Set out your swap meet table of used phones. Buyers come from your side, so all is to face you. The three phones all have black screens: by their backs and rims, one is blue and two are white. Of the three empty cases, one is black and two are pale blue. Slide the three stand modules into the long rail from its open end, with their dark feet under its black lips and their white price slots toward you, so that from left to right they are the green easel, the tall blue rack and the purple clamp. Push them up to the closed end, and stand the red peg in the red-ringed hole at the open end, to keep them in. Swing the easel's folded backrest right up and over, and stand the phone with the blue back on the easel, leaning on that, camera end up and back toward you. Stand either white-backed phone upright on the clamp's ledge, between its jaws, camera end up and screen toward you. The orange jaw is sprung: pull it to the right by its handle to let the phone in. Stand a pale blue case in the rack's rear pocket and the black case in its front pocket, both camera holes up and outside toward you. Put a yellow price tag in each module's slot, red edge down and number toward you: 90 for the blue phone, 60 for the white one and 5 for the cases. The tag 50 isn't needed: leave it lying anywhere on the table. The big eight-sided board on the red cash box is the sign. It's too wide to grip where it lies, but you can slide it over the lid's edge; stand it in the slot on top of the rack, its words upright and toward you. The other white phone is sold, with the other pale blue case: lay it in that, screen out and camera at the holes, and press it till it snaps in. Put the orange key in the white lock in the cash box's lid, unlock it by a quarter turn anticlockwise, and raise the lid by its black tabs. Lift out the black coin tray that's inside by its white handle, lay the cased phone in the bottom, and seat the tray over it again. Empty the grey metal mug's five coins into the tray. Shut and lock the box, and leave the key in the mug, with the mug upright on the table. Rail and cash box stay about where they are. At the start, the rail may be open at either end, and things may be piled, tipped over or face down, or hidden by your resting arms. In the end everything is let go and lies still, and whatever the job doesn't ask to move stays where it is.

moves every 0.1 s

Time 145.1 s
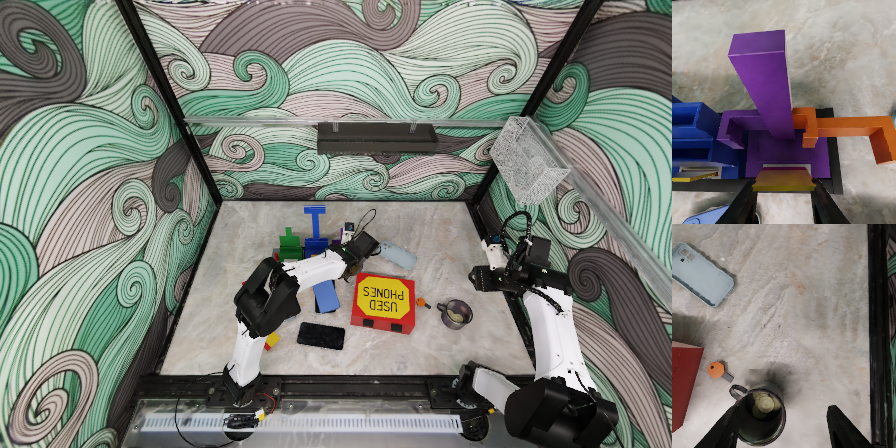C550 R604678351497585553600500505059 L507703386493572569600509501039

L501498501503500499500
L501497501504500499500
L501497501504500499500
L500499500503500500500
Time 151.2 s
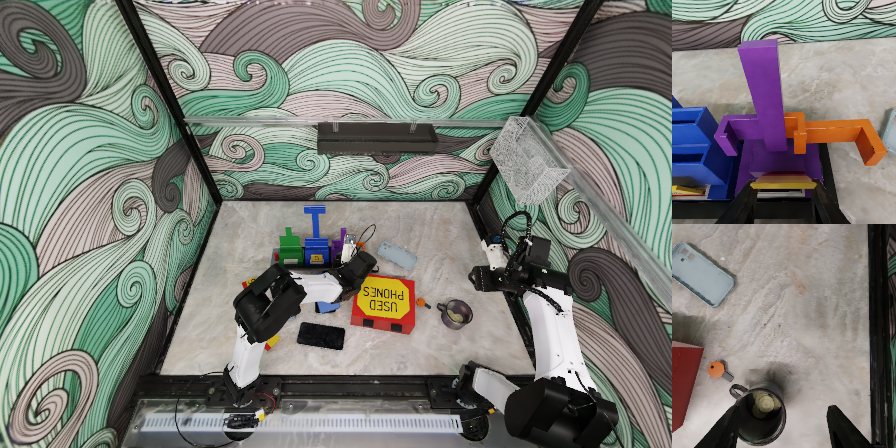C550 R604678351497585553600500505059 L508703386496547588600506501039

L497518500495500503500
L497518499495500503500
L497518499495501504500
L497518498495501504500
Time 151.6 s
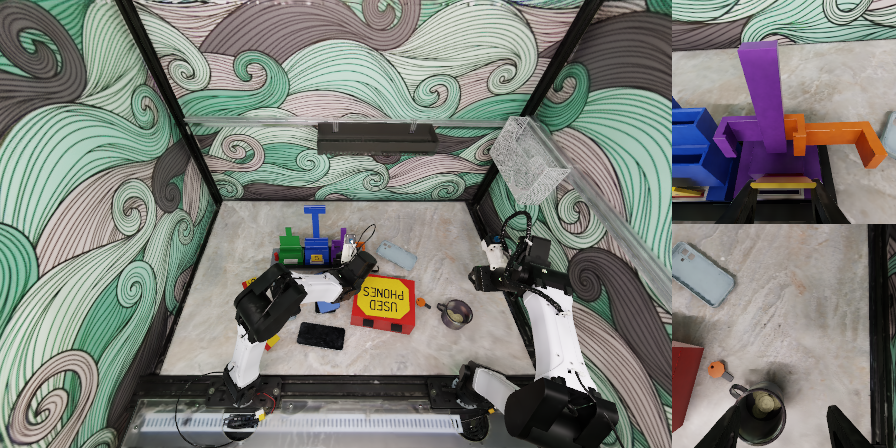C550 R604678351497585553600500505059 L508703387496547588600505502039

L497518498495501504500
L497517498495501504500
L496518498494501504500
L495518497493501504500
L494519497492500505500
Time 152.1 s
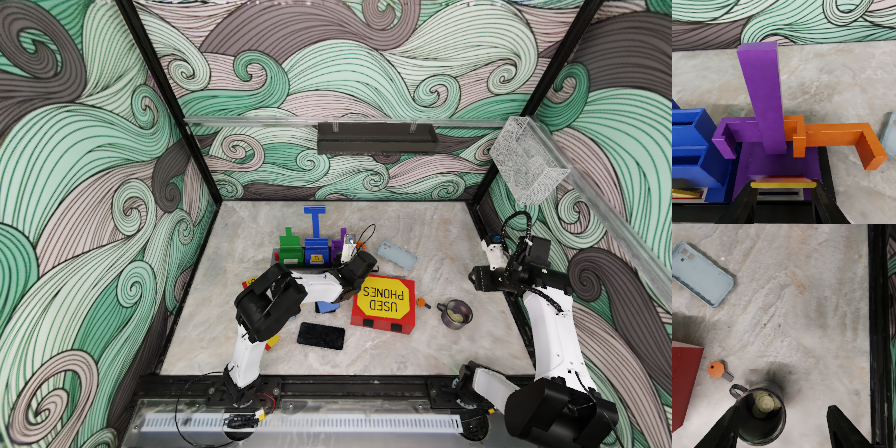C550 R604678351497585553600500505059 L508703387496547588600505502039

L494519496492500505500
L494518496491500504500
L493517495491501504500
L493516495491501504500
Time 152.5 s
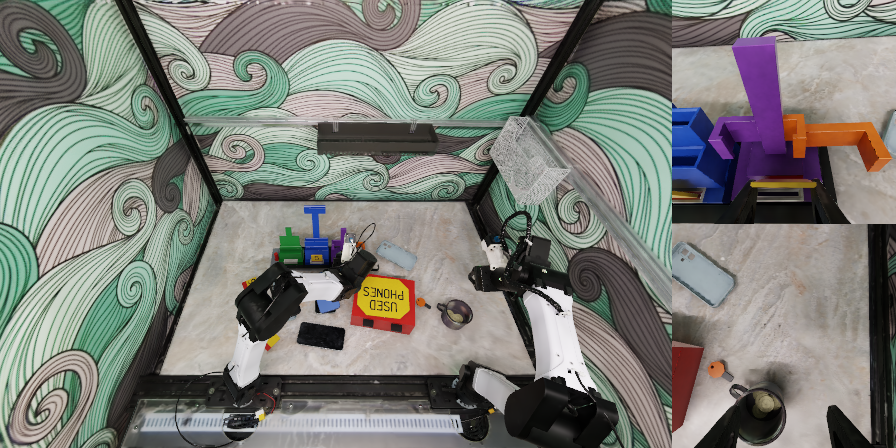C550 R604678351497585553600500505059 L508704387496549587600505502039

L493516494492500504500
L493515494492500505500
L493513494492500505500
L494513493492500505500
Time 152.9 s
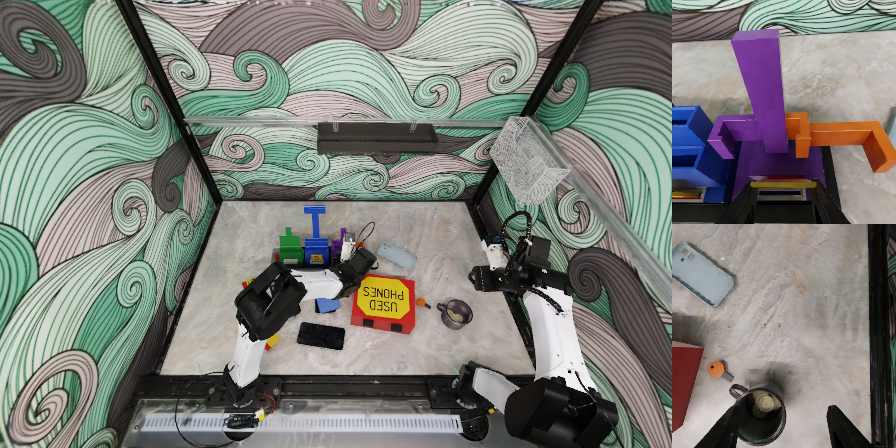C550 R604678351497585553600500505059 L507705388495552585600506502039

L495511493493500504500
L497510493494501504500
L498509493494501503500
L499508493494501503500
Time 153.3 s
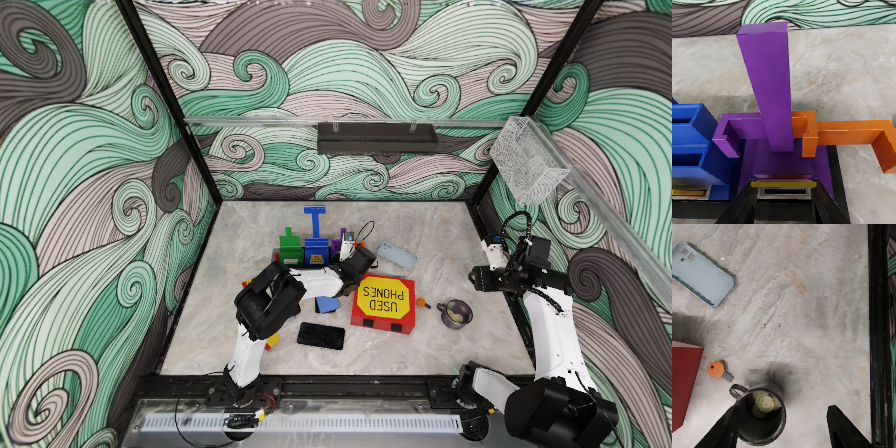C550 R604678351497585553600500505059 L507705388494554584600507503039

L499508493495501502500
L498507494495501502500
L498507495495501502500
L497506495495501502500
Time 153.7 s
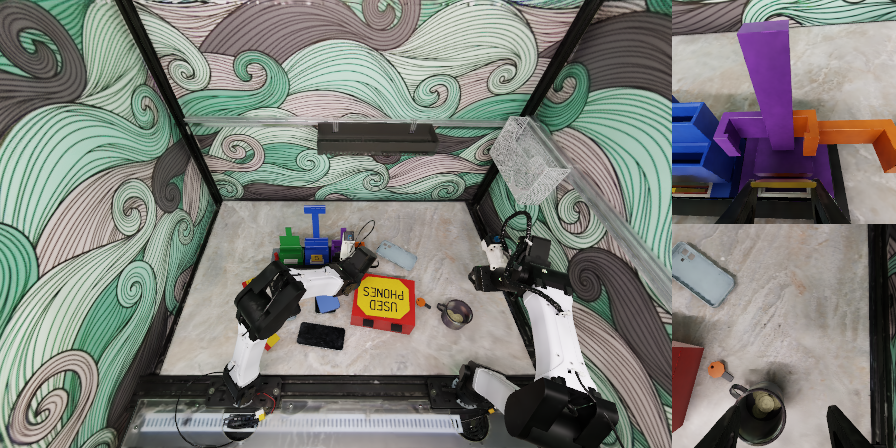C550 R604678351497585553600500505059 L507705387493555583600507503039

L497506495495501502500
L498506495495501502500
L498506495494501502500
L498506495494501502500
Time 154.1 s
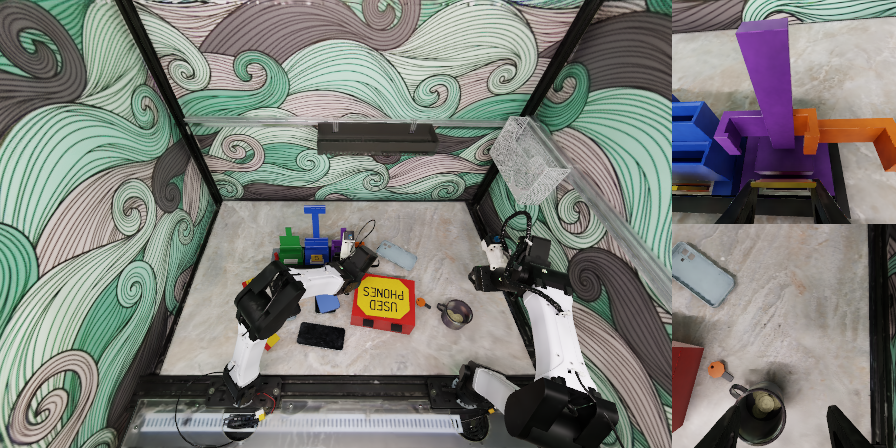C550 R604678351497585553600500505059 L506705387492557582600508504039

L498506495494501501500
L498506495495501501500
L498505495495501501500
L498505495494501501500
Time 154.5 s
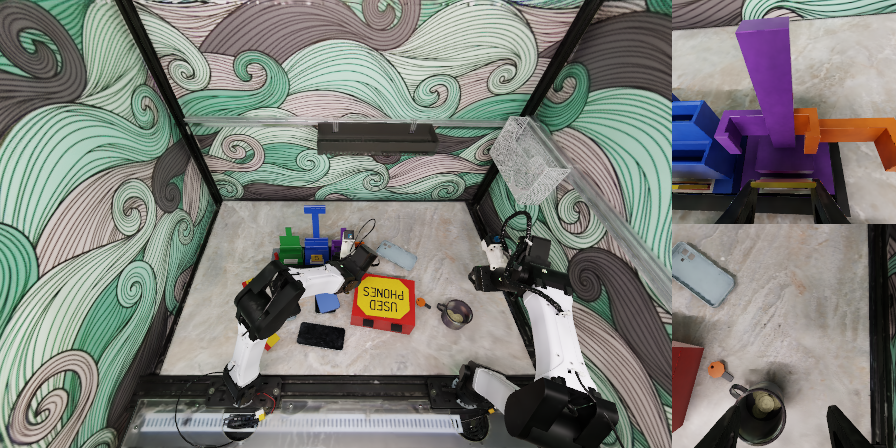C550 R604678351497585553600500505059 L506705387492558581600508504039

L498505495494501501500
L498505495494501501500
L498505495495501501500
L498505495495501501500
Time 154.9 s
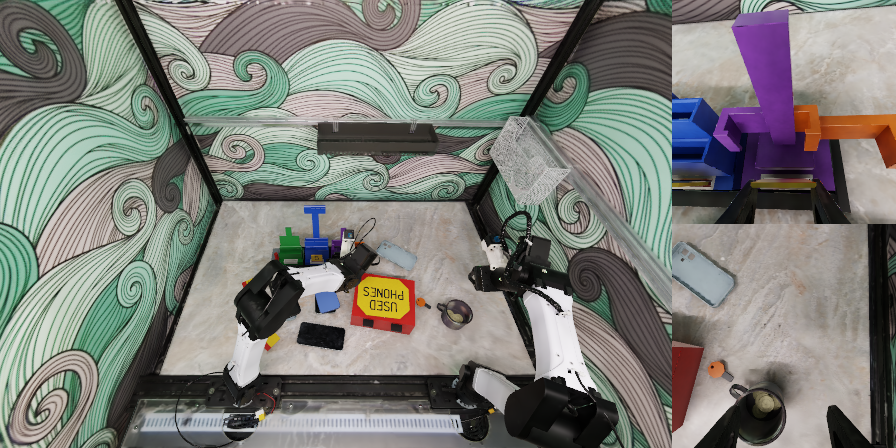C550 R604678351497585553600500505059 L506706386492561579600509503040

L498504496495501501500
L499501498497501501500
L498500498497500500500
L498500498497500500500
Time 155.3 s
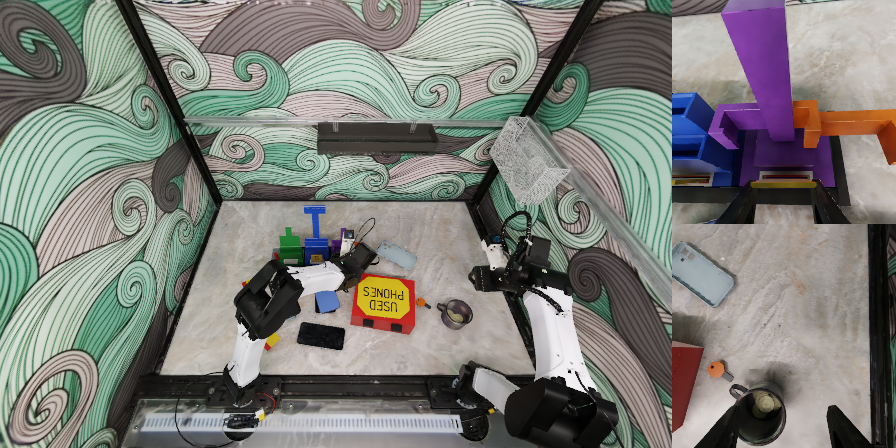C550 R604678351497585553600500505059 L506706386493564577600509502040

L498500498497500501500
L498500498496500501500
L498500498496500501500
L498500498497499501500
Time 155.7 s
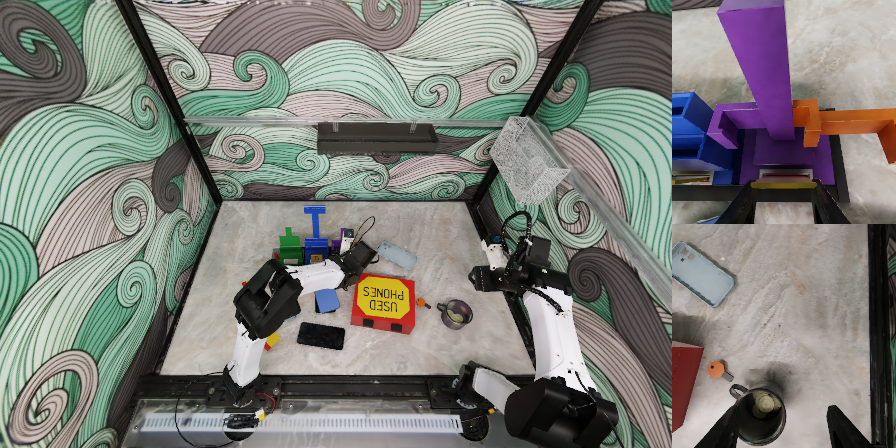C550 R604678351497585553600500505059 L506706386493566575600508501039

L498500498497499501500
L497499499
L498499499
L498499500498499501500
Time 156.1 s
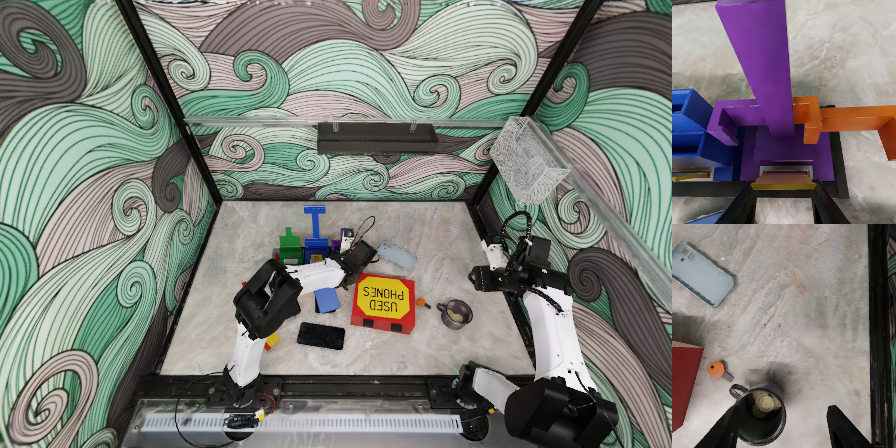C550 R604678351497585553600500505059 L506706385493568573600508501039

L498498501
L498498501
L501498502
L504499503501500500500
